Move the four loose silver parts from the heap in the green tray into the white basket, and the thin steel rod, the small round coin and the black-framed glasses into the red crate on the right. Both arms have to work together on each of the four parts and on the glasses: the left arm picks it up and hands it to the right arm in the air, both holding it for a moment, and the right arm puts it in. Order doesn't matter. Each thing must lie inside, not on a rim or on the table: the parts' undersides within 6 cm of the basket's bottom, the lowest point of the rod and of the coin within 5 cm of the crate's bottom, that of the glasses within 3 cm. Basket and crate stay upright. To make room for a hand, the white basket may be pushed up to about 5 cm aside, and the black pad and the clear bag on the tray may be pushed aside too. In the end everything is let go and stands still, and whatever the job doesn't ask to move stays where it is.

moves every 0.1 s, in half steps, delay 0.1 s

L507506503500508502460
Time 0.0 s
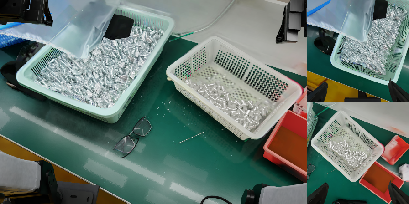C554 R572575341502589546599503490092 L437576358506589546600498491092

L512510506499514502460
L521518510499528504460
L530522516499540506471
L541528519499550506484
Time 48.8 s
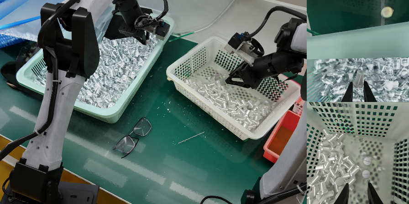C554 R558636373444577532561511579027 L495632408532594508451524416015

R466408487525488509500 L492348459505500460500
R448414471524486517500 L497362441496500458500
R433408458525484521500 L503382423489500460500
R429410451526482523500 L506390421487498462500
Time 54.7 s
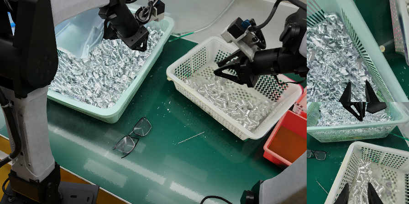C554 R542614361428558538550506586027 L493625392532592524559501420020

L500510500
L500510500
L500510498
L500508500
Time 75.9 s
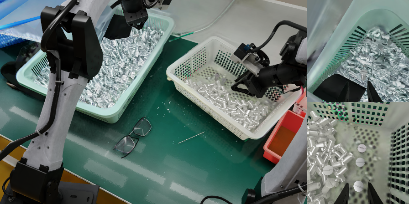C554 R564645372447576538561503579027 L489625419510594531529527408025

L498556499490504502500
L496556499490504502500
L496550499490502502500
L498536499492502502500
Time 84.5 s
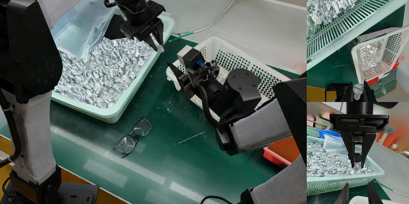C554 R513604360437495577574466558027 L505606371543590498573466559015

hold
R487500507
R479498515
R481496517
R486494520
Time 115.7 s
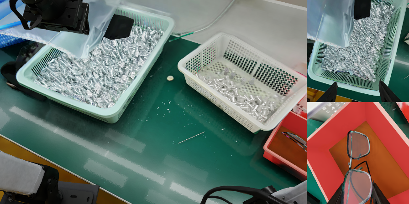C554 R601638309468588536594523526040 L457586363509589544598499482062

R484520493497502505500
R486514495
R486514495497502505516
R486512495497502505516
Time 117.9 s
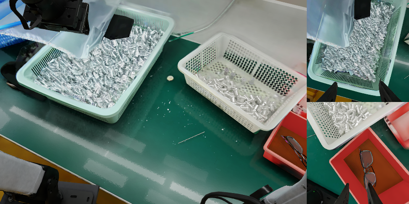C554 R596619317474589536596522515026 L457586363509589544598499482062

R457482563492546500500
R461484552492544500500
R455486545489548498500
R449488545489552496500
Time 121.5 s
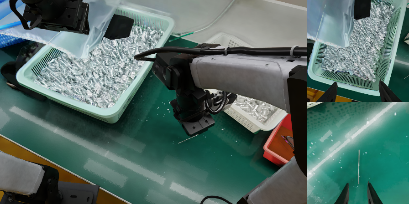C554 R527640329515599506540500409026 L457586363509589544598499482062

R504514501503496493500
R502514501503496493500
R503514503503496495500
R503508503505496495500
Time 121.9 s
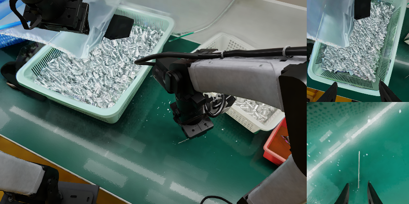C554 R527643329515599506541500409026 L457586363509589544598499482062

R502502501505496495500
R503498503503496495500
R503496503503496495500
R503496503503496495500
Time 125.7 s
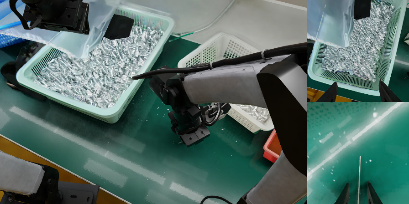C554 R527651329517598510542502409016 L457586363509589544598499482062

R506506488496502499493
R506506488
R506506488
R506506488
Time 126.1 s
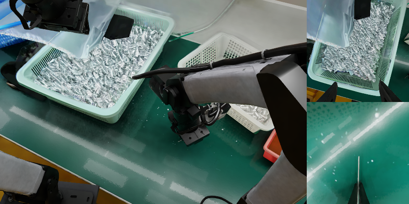C554 R527651330517598511542503409001 L457586363509589544598499482062

R504488493
R501472496
R499440502
R486410520506500507499
R480402527511500512499
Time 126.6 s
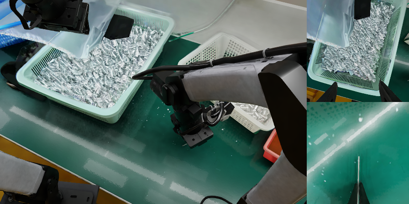C554 R530648326522598504542494409001 L457586363509589544598499482062

R480408527513502511499
R483438523511500510499
R486462520511500510499
R487474515508500508499
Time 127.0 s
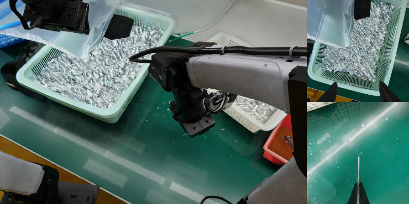C554 R528638328521598505542496409001 L457586363509589544598499482062

R489474515508500508499
R489474515508500508499
R489474515508500508499
R491478512506500507499
R493488506
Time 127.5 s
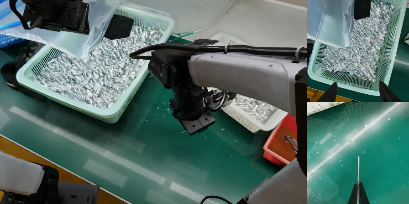C554 R527636329519598508542500409001 L457586363509589544598499482062

R496496501
hold
hold
hold
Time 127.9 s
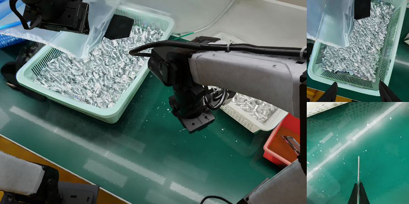C554 R527635329517598509542501409001 L457586363509589544598499482062

hold
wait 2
R500478500
R500456500
R506432509502496501499
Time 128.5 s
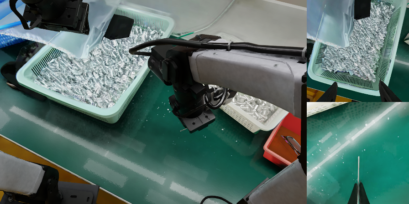C554 R527633329518598507542499409001 L457586363509589544598499482062

R516420515504490501499
R541440525504478501499
R562464535504466499499
R553486525501468496499
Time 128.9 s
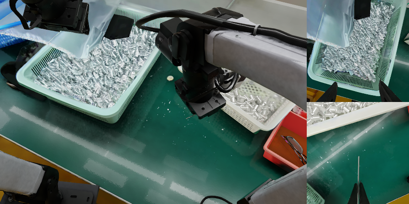C554 R531621331516598511546502411001 L457586363509589544598499482062

R557492524500458492499
R564494528500454492499
R559498523500460492499
R563500516498456492499
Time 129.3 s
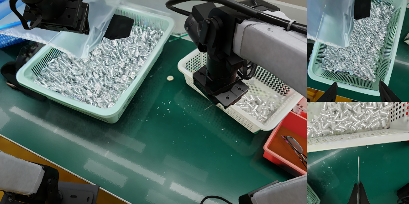C554 R541617336514598515559504420001 L457586363509589544598499482062

R572504516498450492499
R560508509496460493499
R557512499494454493499
R565514497495450495499
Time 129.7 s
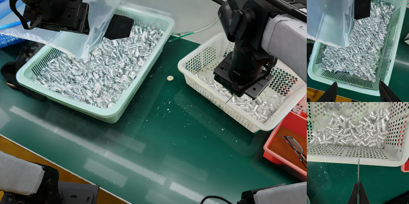C554 R551615340513597521573504431001 L457586363509589544598499482062

R554514496493458496499
R553514490495452495499
R559518488495450497499
R551518488496458499499
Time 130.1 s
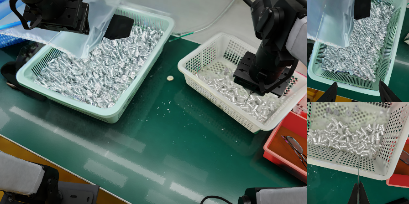C554 R562614341512597523584503446001 L457586363509589544598499482062

R550518484496454499499
R555522479496448501499
R546522479496456501499
R544522477498450500499
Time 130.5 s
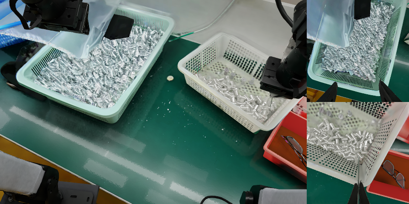C554 R574614339509596525592501461001 L457586363509589544598499482062

R550524476500448502499
R540524478500456502499
R539528474500450502499
R544532469501448504499
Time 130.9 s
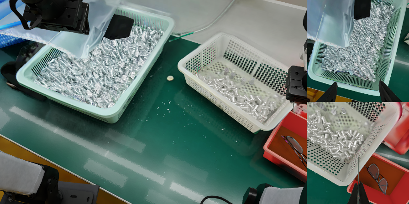C554 R584614335506596527598500478001 L457586363509589544598499482062

R537532475501456504499
R533538474499452506499
R537544467500448508499
R532540470500456508499
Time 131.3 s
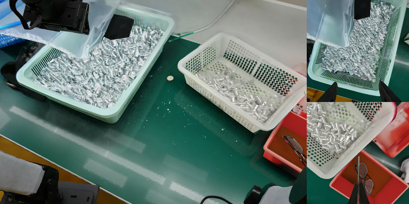C554 R593616330502596529600499496001 L457586363509589544598499482062

R532538468502452508499
R535536467504448507499
R535532473506456507499
R538534477507454504499
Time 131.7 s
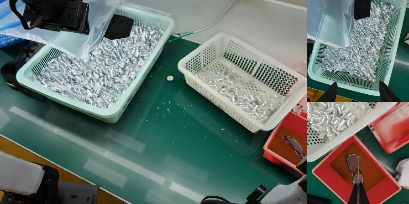C554 R601621322494596527599502515001 L457586363509589544598499482062

R543540474509454504499
R532536480507462504499
R516554490507470504499
R506566501507478503499
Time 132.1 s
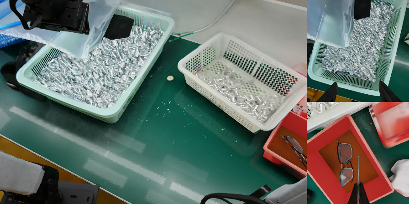C554 R608626317489596527595502532001 L457586363509589544598499482062

R501580498506486507499
R484584493501492514499
R480574494501496514499
R479564497501498512499
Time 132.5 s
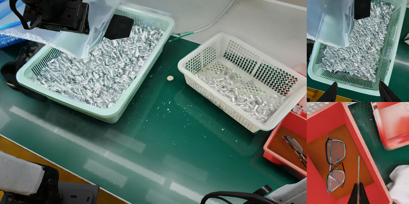C554 R611634317490595529592498539001 L457586363509589544598499482062

R479556497501498512499
R479548497499500515499
R479544497499500515499
R481542496501500512499
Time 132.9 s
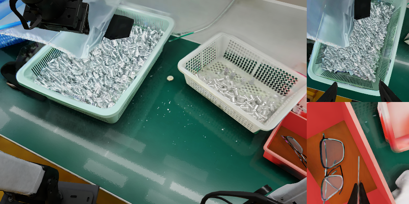C554 R611639317489595528592498540001 L457586363509589544598499482062

R479544497501500512499
R479544497501500512499
R476544495499502515499
R476538495499502515499
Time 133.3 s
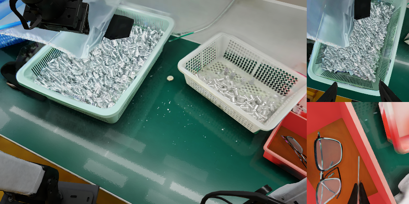C554 R611642317490595529592498540001 L457586363509589544598499482062

R478532495501502512499
R479528497501502512499
R479528497501502512515
R479526497501502512515
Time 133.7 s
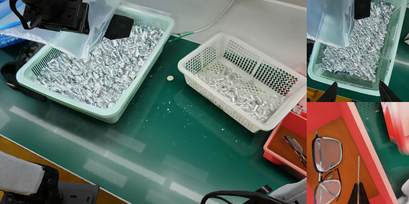C554 R611643317489595528592498540003 L457586363509589544598499482062

R479526497501502512510
R483520496500502510500
R489512498501500506500
R496504501
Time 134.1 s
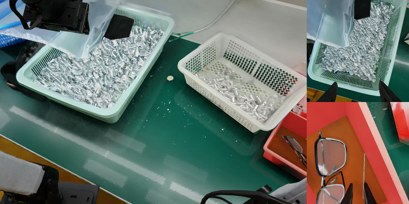C554 R609646317485595528592502540015 L457586363509589544598499482062

hold
hold
hold
hold
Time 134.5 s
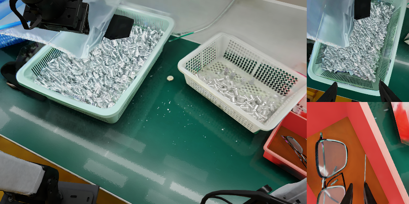C554 R608646317485594529592503540015 L457586363509589544598499482062

R500478500
R500456500
R507412503
R523372509504500491500
R523352517509502484523
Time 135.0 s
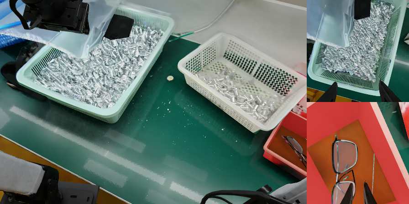C554 R605641315478594526591511539015 L457586363509589544598499482062

R516356523510504483523
R486394536516510490511
R465428551519516494500
R446450558521520501500
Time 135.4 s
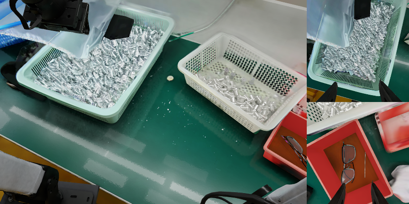C554 R606622318483594531592504538037 L457586363509589544598499482062

R432464559522524505500
R427472558523526509500
R421474557521528511500
R442476540515524511500
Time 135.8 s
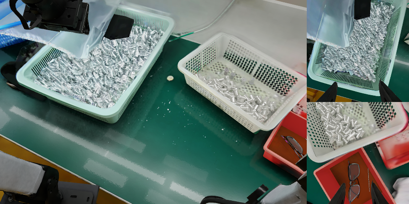C554 R596618328486590542595500531037 L457586363509589544598499482062

R439480537515526513500
R435482540519526510500
R420482543521526511500
R439482531515524511500
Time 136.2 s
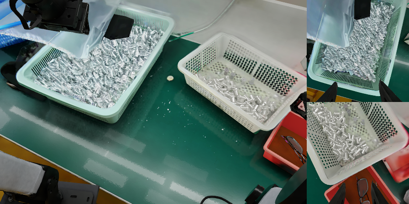C554 R586617335488584552597499523037 L457586363509589544598499482062

R440486526511526514500
R437490529512528509500
R425490532516530509500
R451492518510528506500
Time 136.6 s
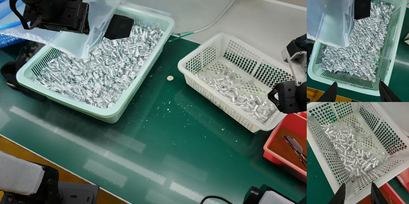C554 R574615342488578562599501517037 L457586363509589544598499482062

R456496514508532506500
R451498520511534504500
R438496523517534502500
R466494514511534504500
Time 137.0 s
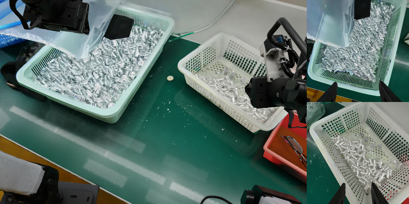C554 R561615346490572568599503512037 L457586363509589544598499482062

R472498511511538504500
R463496517516538500500
R447496519518538500500
R476494512514536499500
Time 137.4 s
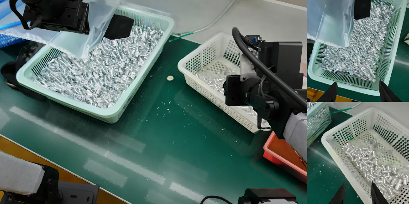C554 R549616349493567574600504505038 L457586363509589544598499482062

R480498511514538499500
R468500512518538496500
R450502514520536497500
R479498509518536496500
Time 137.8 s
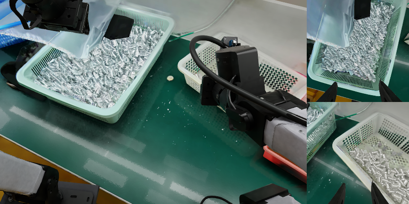C554 R538617351499563578600504498038 L457586363509589544598499482062

R483496508520538497500
R470492511522536497500
R449496512524534496500
R472484511522532499500
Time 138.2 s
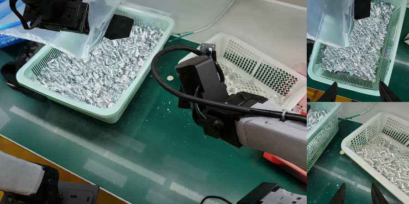C554 R528622352508560580599502489038 L457586363509589544598499482062

R466466520529532501500
R451460528533532502500
R437468529533530502500
R451482538531528503500
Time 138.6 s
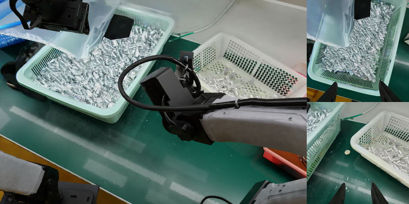C554 R519626353516555582598499481038 L457586363509589544598499482062

R464488547532526505500
R483502557525522502500
R494514563518516500500
R503518567514512499500
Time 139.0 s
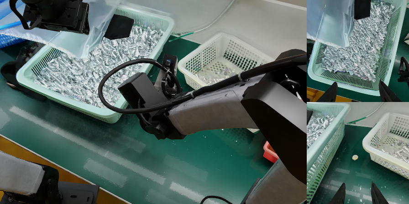C554 R512631360521547585596504474038 L457586363509589544598499482062

R510522570509510496500
R506512550505506495500
R498508544505502497500
R494502545508500498500
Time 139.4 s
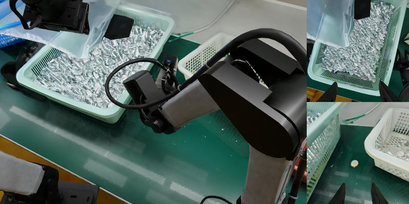C554 R514638368525545585595504470038 L457586363509589544598499482062

R496506544506502499500
R498506537
R495496530
R495490530506502499500
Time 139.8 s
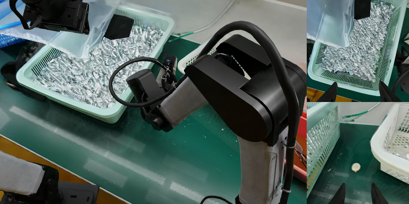C554 R514643373525546585595504470038 L457586363509589544598499482062

R494488528508502500500
R496490528508502500500
R498492525506504499500
R498492525506504499500
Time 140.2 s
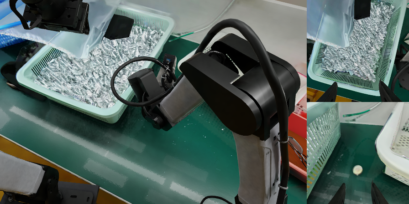C554 R514644376524545586596504471038 L457586363509589544598499482062

R496490528506504499500
R497486523506504499500
R496482519506504501500
R495480515508504500500
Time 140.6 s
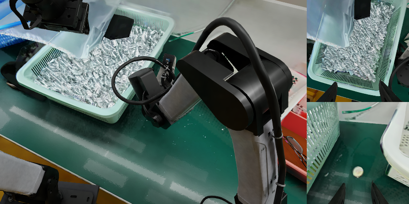C554 R514646377525546585596503471038 L457586363509589544598499482062

R495480514508504500500
R497480513506504501500
R497480513506504501500
R498482511506504499500
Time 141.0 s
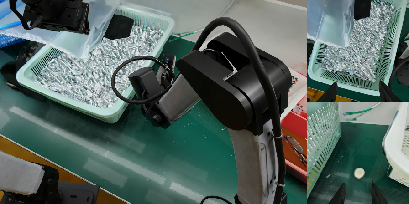C554 R513645378524545586596504471038 L457586363509589544598499482062

R503488505503504497500
R505492503
R504496501
R504498499
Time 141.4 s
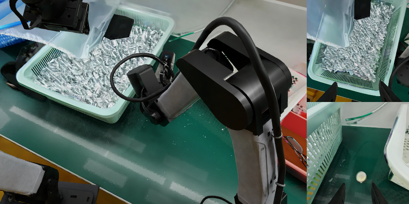C554 R513644379525543587595505470038 L457586363509589544598499482062

hold
hold
hold
hold
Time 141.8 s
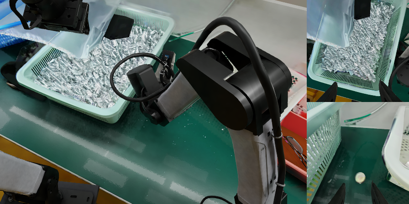C554 R513644379526543586595504469038 L457586363509589544598499482062

R506510509
R513520520
R516530525
R512532524
R503526520499494502500
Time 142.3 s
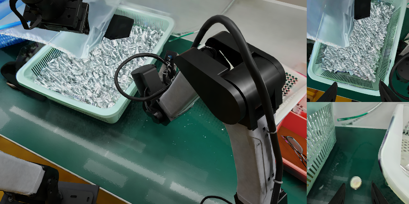C554 R516646382529542586594503467038 L457586363509589544598499482062

R495522515499494504500
R492520510499494504500
R490520509499494504500
R491522506499494502500
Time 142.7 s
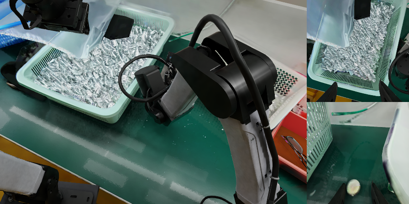C554 R517649384528542586594504467038 L457586363509589544598499482062

R493526504497494503500
R494532501496494501500
R496532499494494501500
R495532497492494500500
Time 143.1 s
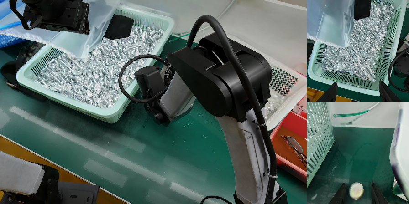C554 R517649385528540587594505467038 L457586363509589544598499482062

R497532495492494500500
R496530493492494500500
R496532493490494502500
R498532492490494502500
R498530492492494502500
R498530492492494500500
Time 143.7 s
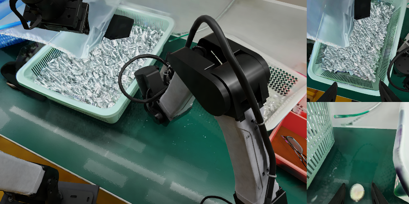C554 R517649386528539588594505467038 L457586363509589544598499482062

R498528492490494500500
R498528490490494500500
R498528490490494500500
R498526492492494502500
R498526492492494502500
R498528490490494500500
R498528490490494500462
